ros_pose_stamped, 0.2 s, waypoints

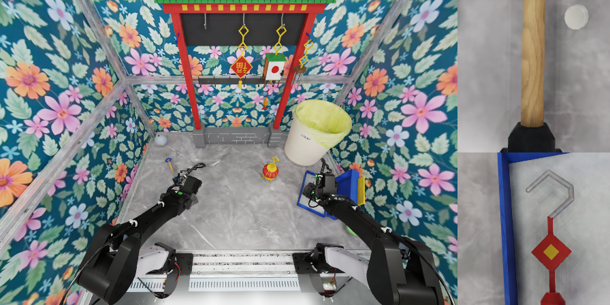R 291 -358 56, 55 -23 -81, -54 -83 -13, 14. L 255 276 41, 40 27 -88, 50 -86 -3, 24. Camera -46 62 799, 62 0 -78, 0 -100 0
right_pose: {position: {x: 0.2911, y: -0.3581, z: 0.0562}, orientation: {x: 0.906, y: -0.289, z: 0.309, w: 0.026}}
right_gripper: {position: 0.0140}
left_pose: {position: {x: 0.2552, y: 0.2765, z: 0.0406}, orientation: {x: -0.936, y: -0.249, z: -0.233, w: 0.081}}
left_gripper: {position: 0.0235}

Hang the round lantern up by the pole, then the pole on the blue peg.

right_pose: {position: {x: 0.2772, y: -0.3407, z: 0.1023}, orientation: {x: 0.905, y: -0.255, z: 0.341, w: 0.001}}
right_gripper: {position: 0.0000}
left_pose: {position: {x: 0.2088, y: 0.2610, z: 0.0784}, orientation: {x: -0.940, y: -0.181, z: -0.284, w: 0.048}}
left_gripper: {position: 0.0000}
